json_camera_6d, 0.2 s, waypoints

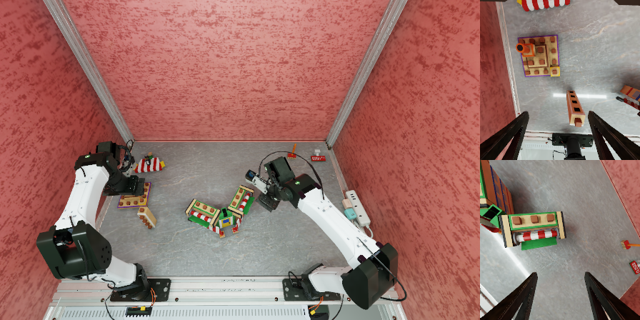R 94 129 799, -27 22 94, 53 -78 33, 69. L -419 124 812, -5 47 88, 100 1 6, 87. Camera 893, 1 -63 -77
{"right": {"position": [0.094, 0.129, 0.799], "rotation": [-0.802, -0.591, -0.092, 0.534, -0.777, 0.335], "gripper": 0.069}, "left": {"position": [-0.419, 0.124, 0.812], "rotation": [-0.017, -0.880, 0.475, 0.998, 0.011, 0.056], "gripper": 0.087}}

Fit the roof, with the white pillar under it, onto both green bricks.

{"right": {"position": [0.094, 0.129, 0.799], "rotation": [-0.801, -0.591, -0.093, 0.534, -0.776, 0.336], "gripper": 0.069}, "left": {"position": [-0.448, 0.099, 0.855], "rotation": [-0.035, -0.906, 0.421, 0.999, -0.015, 0.051], "gripper": 0.092}}
